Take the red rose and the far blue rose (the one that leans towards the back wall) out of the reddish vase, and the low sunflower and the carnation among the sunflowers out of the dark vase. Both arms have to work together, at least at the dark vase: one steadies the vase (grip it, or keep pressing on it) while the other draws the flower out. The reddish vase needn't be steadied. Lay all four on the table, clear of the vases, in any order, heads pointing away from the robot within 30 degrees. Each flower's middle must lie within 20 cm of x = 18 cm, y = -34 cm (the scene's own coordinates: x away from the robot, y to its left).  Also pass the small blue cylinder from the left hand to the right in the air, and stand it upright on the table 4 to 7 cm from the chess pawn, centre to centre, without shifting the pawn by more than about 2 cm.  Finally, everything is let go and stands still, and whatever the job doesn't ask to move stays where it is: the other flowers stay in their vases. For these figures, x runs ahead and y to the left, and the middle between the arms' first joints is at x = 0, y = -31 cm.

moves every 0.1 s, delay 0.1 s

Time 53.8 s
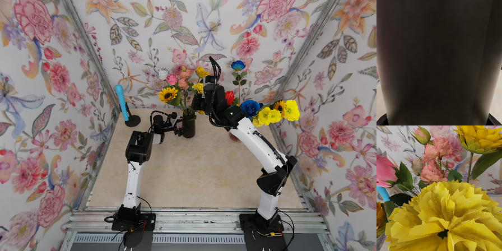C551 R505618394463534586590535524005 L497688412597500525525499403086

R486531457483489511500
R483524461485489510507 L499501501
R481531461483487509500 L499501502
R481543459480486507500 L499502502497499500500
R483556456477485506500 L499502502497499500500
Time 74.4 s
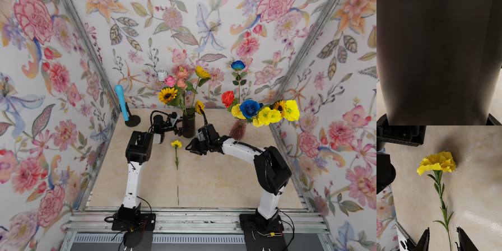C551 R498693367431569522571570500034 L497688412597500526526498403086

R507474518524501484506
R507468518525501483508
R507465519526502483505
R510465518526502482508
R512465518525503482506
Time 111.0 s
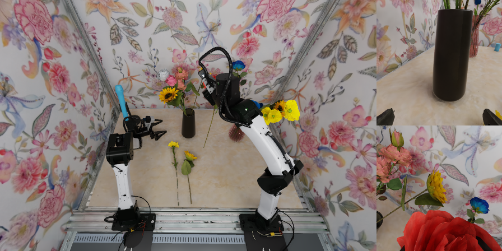C551 R523600394488523597575439524055 L459688406593500536536498407093

R482532467485491509500
R484533466485491509500
R485535465484491508500
R488525475488494506500
R488526477488494506500
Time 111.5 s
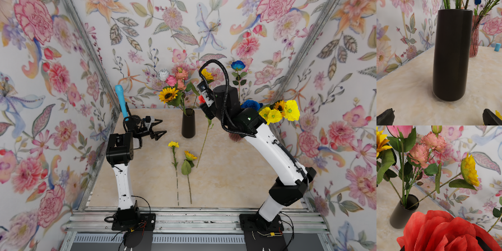C551 R518610381474537589577452542055 L459688406593500536536498407093

R488532477487493505500
R487541472484492504500
R489529478488493504500
R489530480487493504500
R488535481486493503500
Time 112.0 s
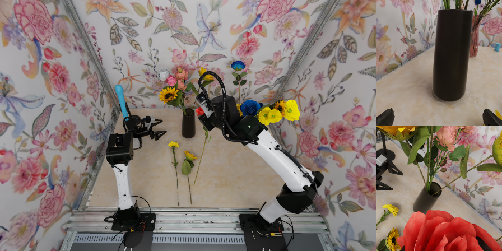C551 R514621372466548581576463554055 L459688406593500536536498407093

R487542479484491502500
R486547482482490502500
R485549485482490502500
R486547489482490502500
R487547495482490502500
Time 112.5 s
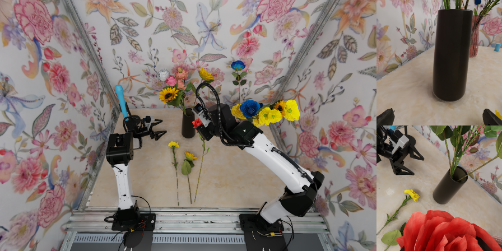C551 R510637366457561567570476567055 L459688406593500536536498407093

R488546502482491502500
R488551506481491502500
R487557510481491501500
R488558513481491502500
R490555516482491503500
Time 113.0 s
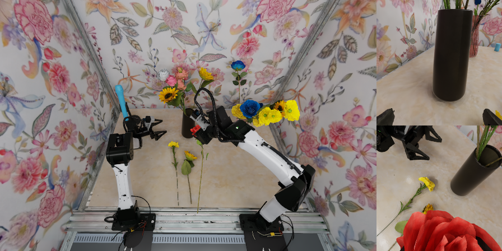C551 R508654368450573547564495576055 L459688406593500536536498407093

R491540511486492503500
R493538512487492504500
R494539514487492505500
R496544520485492506500
R497538516488493504500
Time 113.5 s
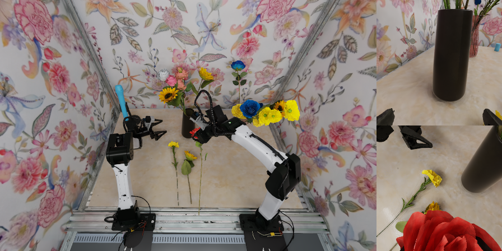C551 R508666373445576534561509579055 L459688406593500536536498407093

R498535516489493505500
R498529517490493508500
R500532522489493510500
R501529519491494507500
R503532517491495507500
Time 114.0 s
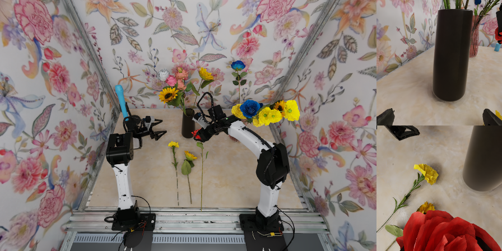C551 R511680382440577521558524578055 L459688406593500536536498407093

R503531516491494509500
R506533520490495511500
R505529515491495509500
R507533513492496508500
R504531510493496509500
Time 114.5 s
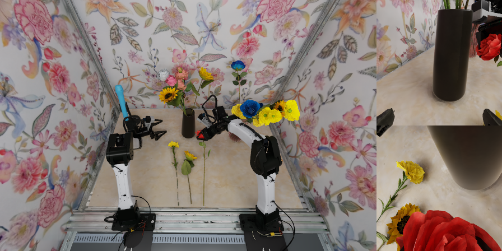C551 R515692389434574513555536575055 L459688406593500536536498407093

R504530511494496509500
R504531510493496508500
R503528506495497506500
R499524502497497505500
R496521498498496504500
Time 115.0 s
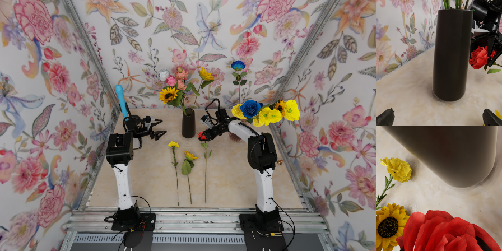C551 R518701394429570510553543573055 L459688406593500536536498407093

R497523495497496503500
R498526493495496502500
R498529491494497502500
R498529491494497502500
R499529491494497501500
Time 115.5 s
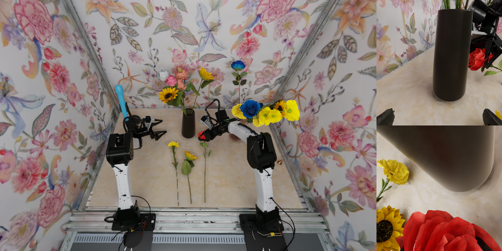C551 R518703395428568511551543575055 L459688406593500536536498407093

R498525492494497501500
R498522492494497501500
R499520492494497501500
R499519491494497501529
R499518491494497501529
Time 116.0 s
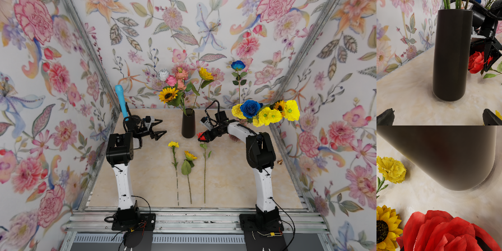C551 R517705395428568511551543575061 L459688406593500536536498407093

R499518491494497501518
R499516492495498501500
R500510494496498501500
R500503496
R501501497
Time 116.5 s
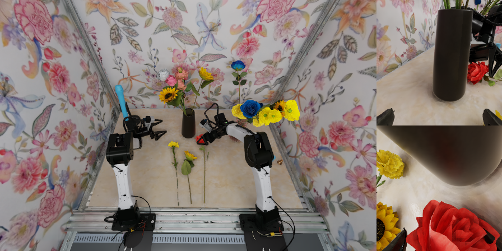C551 R517709393426568506549546574083 L459688406593500536536498407093

hold
hold
hold
hold
hold
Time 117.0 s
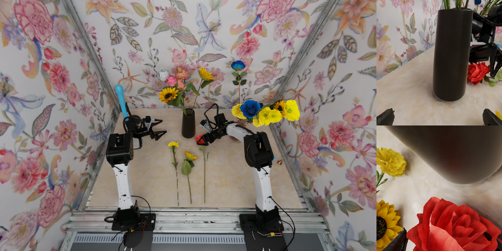C551 R517710392426567505548548574084 L459688406593500536536498407093

hold
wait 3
R500489508508505499500
R500478515515509499500
R500467521522512498500
R500456528526515498500
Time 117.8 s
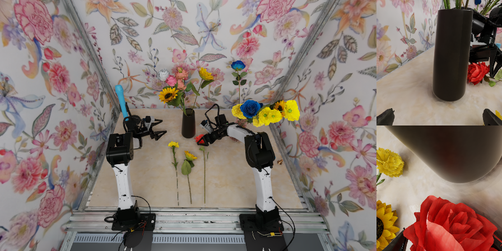C551 R518710393427567510550544574084 L459688406593500536536498407093

R498446533530515498500
R495441533532515498500
R494445526533514496500
R495450519532514494500
R498454515531516493500
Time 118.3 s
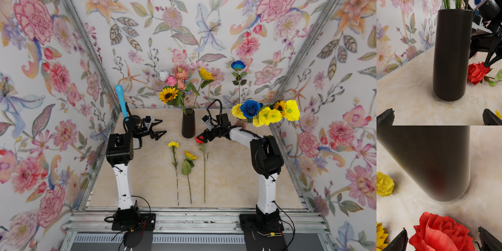C551 R518699399434565538562520576084 L459688406593500536536498407093

R501453515531517493500
R506452515531519493493
R510450516531521494493
R514449516531523495492
R517449516530524496495
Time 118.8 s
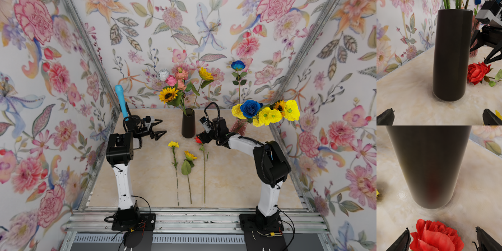C551 R518693399449559563573491567076 L459688406593500536536498407093

R521449516529525497493
R524448517529526497495
R527448518528527497493
R529448518528527497495
R531448519527527497492
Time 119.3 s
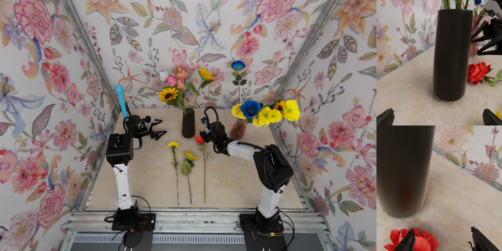C551 R524686402472545585585470544066 L459688406593500536536498407093

R532450519526528496495
R532453522525528495493
R531457523524527494495
R529459527523527493492
R529456527523527493494
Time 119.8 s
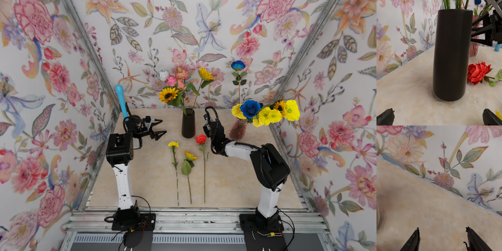C551 R534678410501526596588453512054 L459688406593500536536498407093

R529450527524527492492
R529447525524526492495
R529446522523526492492
R532445519522527492494
R534443513520528492494
